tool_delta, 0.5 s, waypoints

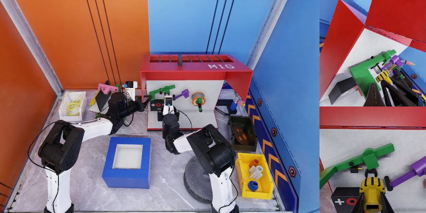R 44 697 619, 0 -1 100, 100 -1 0, 24. L -47 664 626, 75 10 66, 58 -58 -57, 0. Camera 873, 0 76 65, 100 0 0

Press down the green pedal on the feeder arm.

R500499505500500500489 L500500500500500500500
